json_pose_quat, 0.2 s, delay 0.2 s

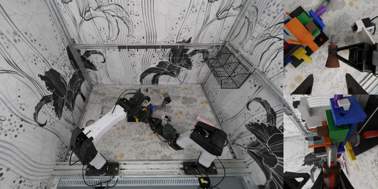R 283 3 126, 76 64 -12, -18 2 -98, 26. L 270 49 199, 25 -36 -90, -65 -75 12, 55. Camera -129 58 895, 64 0 -77, -1 -100 -1
{"right": {"position": [0.283, 0.003, 0.126], "rotation": [0.617, -0.657, 0.361, -0.240], "gripper": 0.026}, "left": {"position": [0.270, 0.049, 0.199], "rotation": [0.133, 0.917, -0.328, 0.184], "gripper": 0.055}}

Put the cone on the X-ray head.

{"right": {"rotation": [0.618, -0.656, 0.362, -0.239], "gripper": 0.000}, "left": {"position": [0.323, 0.040, 0.232], "rotation": [0.184, 0.872, -0.352, 0.287], "gripper": 0.056}}
